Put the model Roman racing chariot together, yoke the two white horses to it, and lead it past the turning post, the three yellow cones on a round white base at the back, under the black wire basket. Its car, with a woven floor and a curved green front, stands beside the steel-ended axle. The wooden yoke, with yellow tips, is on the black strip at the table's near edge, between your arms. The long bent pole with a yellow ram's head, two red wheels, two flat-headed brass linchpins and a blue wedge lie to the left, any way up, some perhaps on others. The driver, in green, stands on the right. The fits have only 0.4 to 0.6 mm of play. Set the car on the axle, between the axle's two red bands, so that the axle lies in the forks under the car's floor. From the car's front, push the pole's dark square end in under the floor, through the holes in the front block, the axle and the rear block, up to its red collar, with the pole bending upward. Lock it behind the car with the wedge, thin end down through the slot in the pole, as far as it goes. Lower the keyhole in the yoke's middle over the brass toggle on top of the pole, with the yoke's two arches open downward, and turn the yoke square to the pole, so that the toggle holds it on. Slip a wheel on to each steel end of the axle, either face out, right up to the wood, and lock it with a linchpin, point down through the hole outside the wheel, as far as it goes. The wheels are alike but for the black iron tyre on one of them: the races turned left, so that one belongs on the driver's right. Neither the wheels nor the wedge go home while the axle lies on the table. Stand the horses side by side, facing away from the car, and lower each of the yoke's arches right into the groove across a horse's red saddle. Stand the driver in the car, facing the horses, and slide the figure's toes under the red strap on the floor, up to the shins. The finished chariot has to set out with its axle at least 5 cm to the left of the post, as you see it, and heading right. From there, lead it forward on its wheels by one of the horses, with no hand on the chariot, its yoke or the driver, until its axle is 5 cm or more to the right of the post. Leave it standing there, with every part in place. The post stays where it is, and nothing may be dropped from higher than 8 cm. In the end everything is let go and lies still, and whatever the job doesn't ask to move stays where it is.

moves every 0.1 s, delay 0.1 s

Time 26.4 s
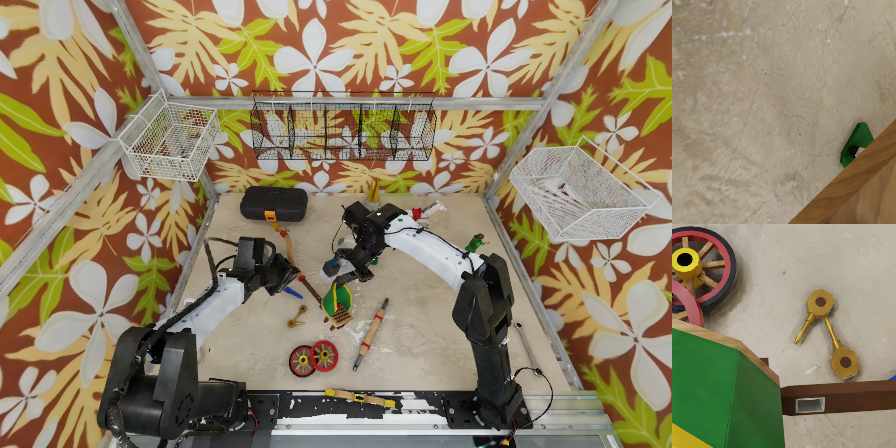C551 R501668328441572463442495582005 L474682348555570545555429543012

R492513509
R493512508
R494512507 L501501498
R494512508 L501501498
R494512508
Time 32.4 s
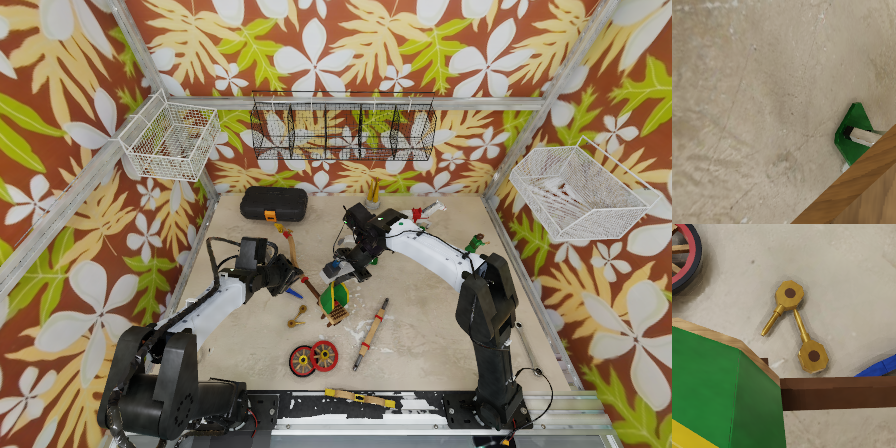C551 R500671331437571469443485581005 L477681347558569542555428542011

R501500498 L494503502500498502490
R501500497 L494503501
R501500497 L495503501
R501500497 L495503500
R501500497 L496503500
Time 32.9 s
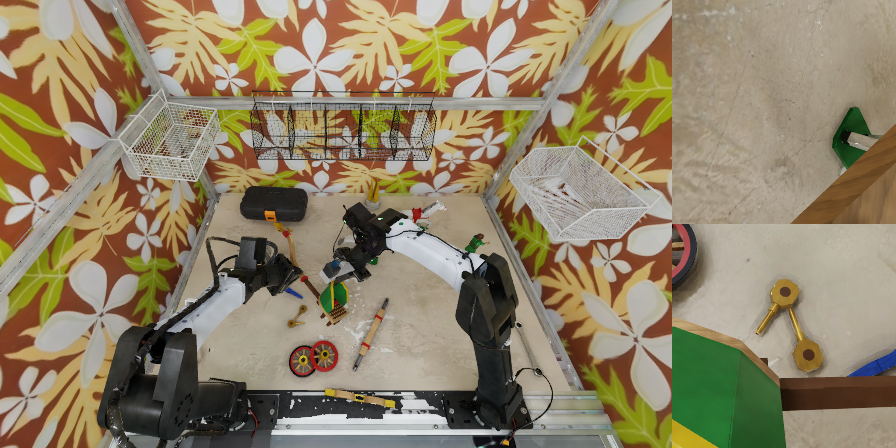C551 R499671332437571469443484581005 L477681348558569543555428542011

R501500497 L496503500
R503501495494500496496 L496503500
R504502493491500493496 L496503500
R503502494489500492496 L496504500
R502505495488501492496 L495506500499499503490
R500507496488501493496 L495507499499500504490
R499507497489502494496 L497507499499500504490
R499508497490502494496 L498507498500501504490
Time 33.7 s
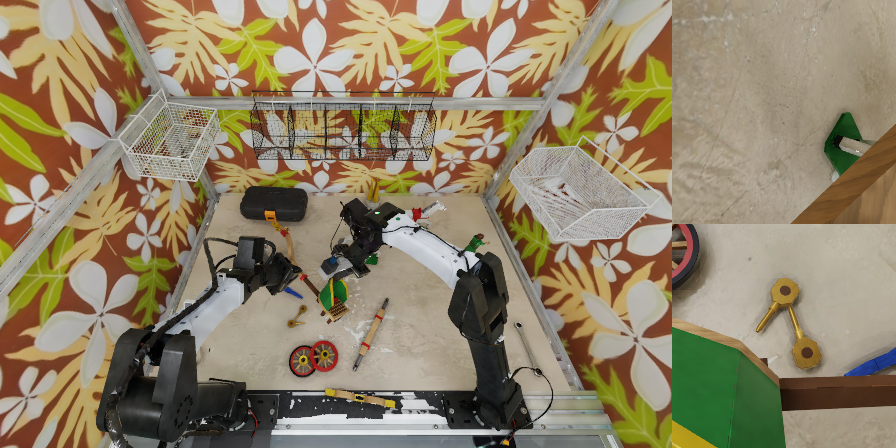C551 R499669333439572467441487580005 L476680348558568544552427544012

R499508497490503495497 L499507498500501504490
R500507496491503496496 L499507498500502504490
R500507496491503496497 L499506498500502503490
R500507496491503496497 L500506498500502503490
R500506496491503496497 L500506498500502503490
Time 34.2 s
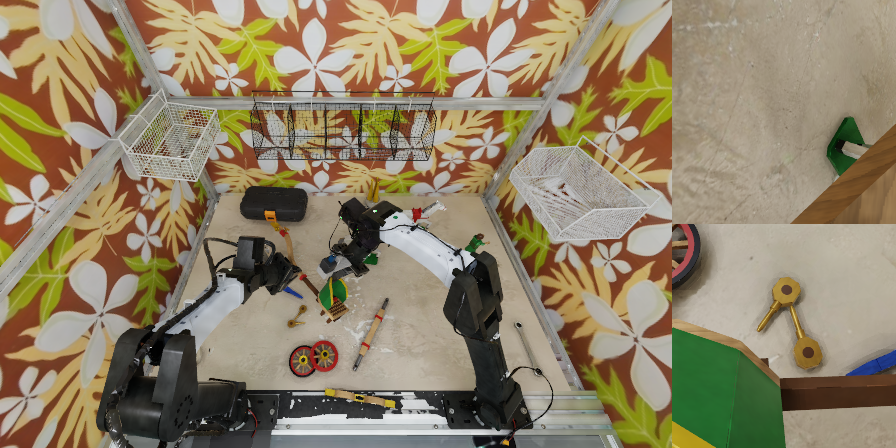C551 R499670333440573466441489580005 L475680348557569545553427544012

R501505496492503496497 L500504497
R501502496493503497497 L500502497
R501499497495503499497 L501500497
R498497502 L503500497
R496496503 L503499497
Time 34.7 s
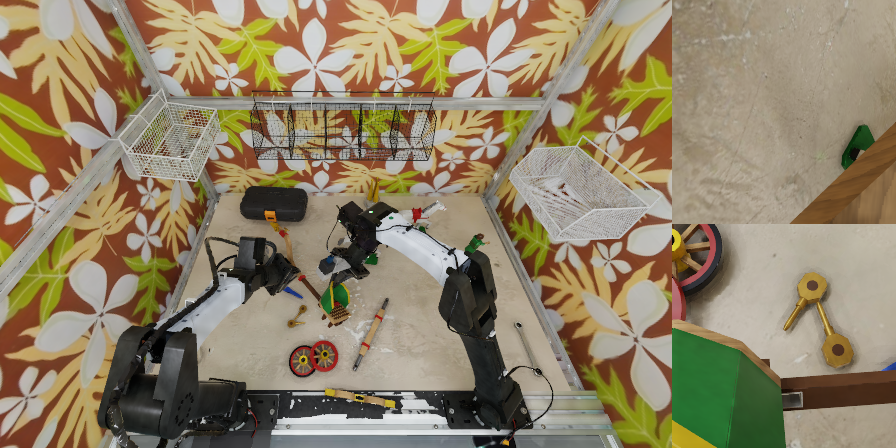C551 R500672331444573461442499581005 L475682349555571545556429543011

R496496503501500503497 L503499497
R496496503502500503497 L503500497
R496496503502500503497 L503500497
R496497503502500503497 L503500497
R496497503502500503497 L503500497
R496496504503498507497 L503500497
R495495505505496510497 L504500497
R496496504505496511497 L504500497
